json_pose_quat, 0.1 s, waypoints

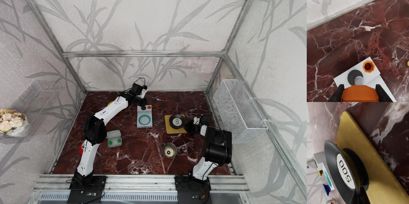R 362 -297 36, 53 53 -66, -49 -45 -75, 3. L 509 1 137, 51 -29 -81, -47 -88 3, 44. Camera -107 -85 905, 63 1 -78, 1 -100 -1
{"right": {"position": [0.362, -0.297, 0.036], "rotation": [0.381, -0.836, 0.363, -0.154], "gripper": 0.003}, "left": {"position": [0.509, 0.001, 0.137], "rotation": [0.087, 0.923, -0.224, 0.299], "gripper": 0.044}}

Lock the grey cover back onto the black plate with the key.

{"right": {"position": [0.360, -0.293, 0.035], "rotation": [0.383, -0.837, 0.365, -0.143], "gripper": 0.016}, "left": {"position": [0.503, -0.014, 0.127], "rotation": [0.086, 0.924, -0.240, 0.285], "gripper": 0.000}}
